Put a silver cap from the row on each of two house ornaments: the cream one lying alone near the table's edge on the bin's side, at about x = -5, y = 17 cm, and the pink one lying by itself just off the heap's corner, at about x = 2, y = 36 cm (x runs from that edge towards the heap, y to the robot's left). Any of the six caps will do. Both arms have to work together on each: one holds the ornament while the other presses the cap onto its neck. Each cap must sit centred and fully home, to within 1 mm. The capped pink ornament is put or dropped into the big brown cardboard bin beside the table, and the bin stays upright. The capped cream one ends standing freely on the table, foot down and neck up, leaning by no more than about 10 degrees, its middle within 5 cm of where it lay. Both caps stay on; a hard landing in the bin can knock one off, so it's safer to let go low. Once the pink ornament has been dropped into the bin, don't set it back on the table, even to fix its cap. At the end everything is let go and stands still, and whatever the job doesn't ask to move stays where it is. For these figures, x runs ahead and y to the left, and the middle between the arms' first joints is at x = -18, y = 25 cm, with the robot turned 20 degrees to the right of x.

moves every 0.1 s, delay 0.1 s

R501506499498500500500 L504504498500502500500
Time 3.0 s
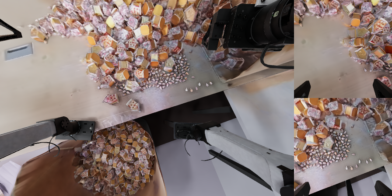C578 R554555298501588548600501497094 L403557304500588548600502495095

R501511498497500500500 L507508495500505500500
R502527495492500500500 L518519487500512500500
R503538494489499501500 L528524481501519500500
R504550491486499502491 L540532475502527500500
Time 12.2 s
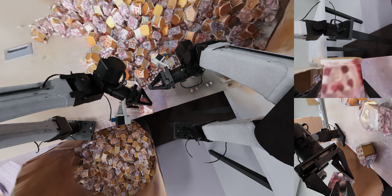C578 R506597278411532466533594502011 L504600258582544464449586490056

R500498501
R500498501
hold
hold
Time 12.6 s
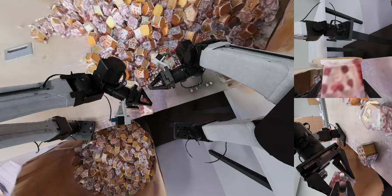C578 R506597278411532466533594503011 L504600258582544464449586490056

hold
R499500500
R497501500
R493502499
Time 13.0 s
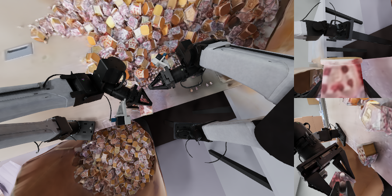C578 R505597277412532466533594503011 L504600258582544464449585489056

R490504499499501500490
R487506498
R485507496
R485505497
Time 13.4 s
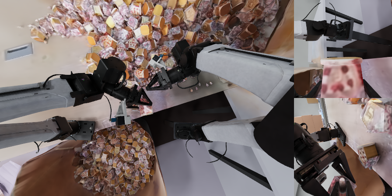C578 R502599276412532464533594502011 L504600258582544464449585489056

R485503500500503501490
R489501502500503501490
R492501502500503501490
R496499501
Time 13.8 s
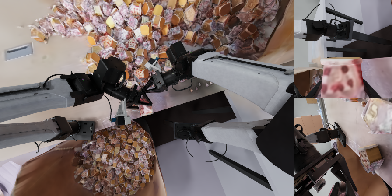C578 R498600275412532464534594501011 L504600258582544464449585489056

R498499499
R500498496
R500499494
R501499494
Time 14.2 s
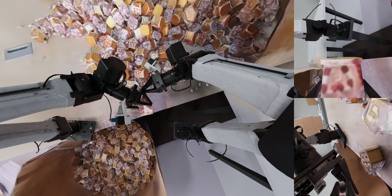C578 R498600274412532465534594500011 L504600258582544464449585489056

R501499494
R501499494
R501500493
R501499495
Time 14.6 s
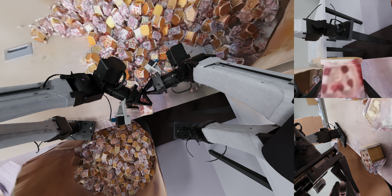C578 R498600272412531465534594500011 L504600258582544464449585489056

R501500496
R500500498
R500500498
hold
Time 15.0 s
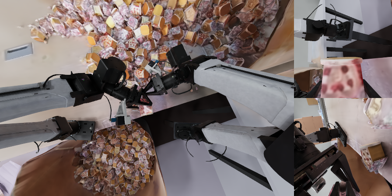C578 R498600272412531465533594500011 L504600258582544464449585489056

hold
hold
hold
hold
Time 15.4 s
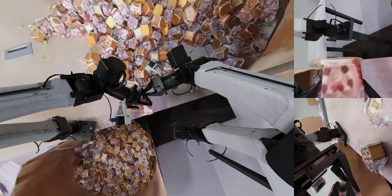C578 R498600271411531466533594500011 L504600258582544464449585489056

hold
hold
R501500499
R501500498
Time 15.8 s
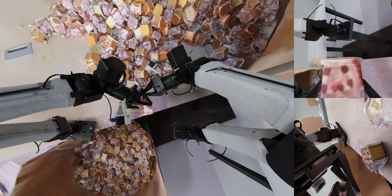C578 R498600271411531466533594500011 L504601258582544464449585489056

R501500495
R502500492
R502500490
R502500489
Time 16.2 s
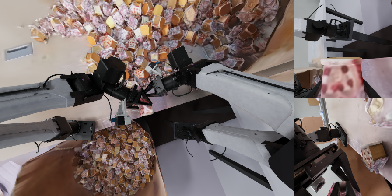C578 R498599270411531467532595502011 L504600257582544463449585489056

R502501490
R501501491 L499501502
R501501492497500499490 L499502503
R501501493497499498490 L499502503
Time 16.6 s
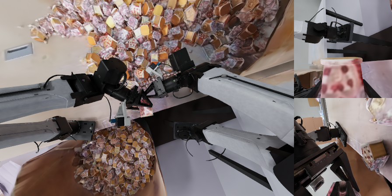C578 R499599269410531468532595503011 L505600257582544462449586489056

R501501493497499498490 L499502503
R501501493497499499490 L499502503
R501501493497499499490 L499502503
R501501493497499499490 L499501503
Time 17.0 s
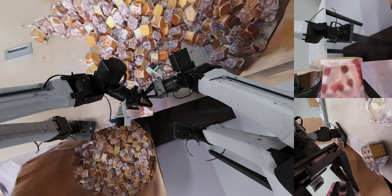C578 R499599269410532469532595504011 L505600257582544462449586489056

R501501493497499499490 L499501502
R501501494497499499490 L499501502
R501501494496499499490 L499501503
R501501495497499500490 L499501503
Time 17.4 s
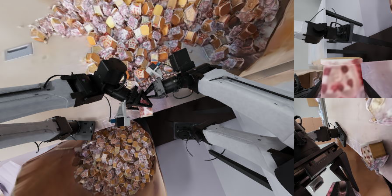C578 R499599268411532468533594503011 L504600256581544462449585489056

R501500497 L500500503
R501500497 L500500503
R501500497 L500500503
R501500497 L500500503
R501500497 L500500503
R501500497 L500500503
R501500497 L500500503
R501500497 L500500503
R501500497 L500500503
R501500497 L500500503
R500500500 L500500503
R500500503 L500500503
R499500506498500500522 L500500503
R498500509498500500522 L500500503
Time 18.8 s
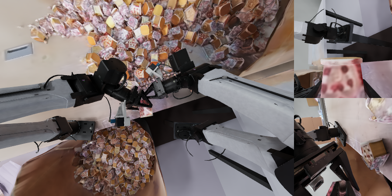C578 R499599268411532467533594502014 L504600257581544462449585489056

R498500510499500501517 L500500502
R497497510 L501500503
R499495513502500503500 L502499503
R501494515502500503500 L502498503
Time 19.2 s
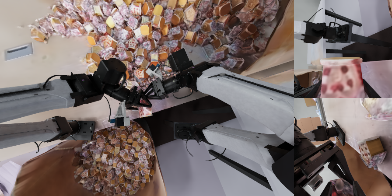C578 R499601268412533466535594500031 L504601256581544462448585489056

R507492523502500502500 L499500496500497502490
R513491528 L495502487497496505490
R522495529504499497500 L484505464492491513490
R530501526507498492500 L476506442487488518490
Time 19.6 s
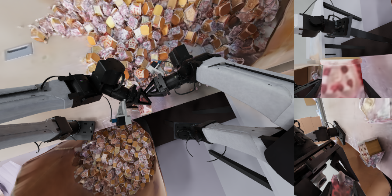C578 R502598273412532465536593497031 L502603258582550471444581484056

R542514520511496482500 L469504419483484523490
R553525515513495473500 L465506414480478528490
R562533513514493466500 L461512414477473533490
R567536513514492462500 L456519417476468537490
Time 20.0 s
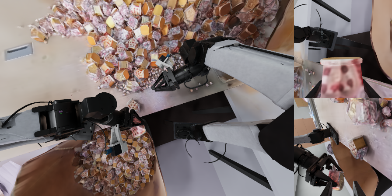C578 R514600277419548466551586502031 L493604231572564475431564466056

R570536515515491460494 L452530419476466540490
R573535517515491458494 L451534420478464540490
R575534519516491458500 L457544424480466535490
R578531522517492457500 L462554426482468531490
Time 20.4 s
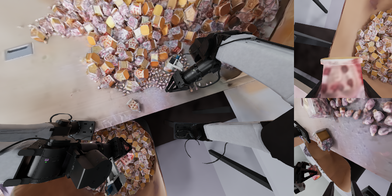C578 R532609277443575466576564512026 L478616204548585479426527438056

R579530524517492457500 L470567439484476523490
R581530525517493457500 L478574447486483515490
R577529526516493459500 L487575458487492506490
R573527526516494461500 L497570459487499499490
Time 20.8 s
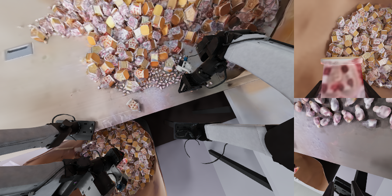C578 R551616278475592470592532523026 L466643193528595486437507422056

R559520527515495469500 L503566457486505495490
R548514527514497475500 L507564454486508493490
R535508527512498482500 L507564452486510492490
R526505525511499487500 L507565451485511492490
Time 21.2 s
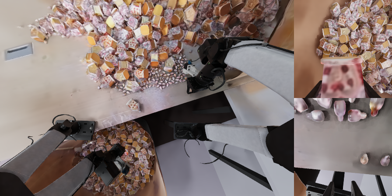C578 R561621280496597475595511529026 L462671191525596486437506423056

R521503522509500490500 L509565449485511491490
R518503521509500492500 L506566451486511492490
R517503520508500493500 L502560455487511494490
R516503520508500493500 L498555460489511496490
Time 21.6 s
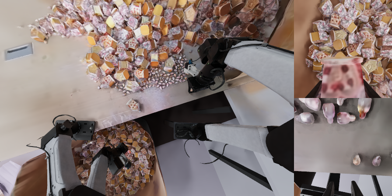C578 R563621281499597477595508529026 L464696183529594480432505427056

R514502517507500494500 L496538467490509498490
R509501514506500496500 L493526473492509499490
R505500510504500497500 L492511478493508500490
R502500506 L489505483495508501490
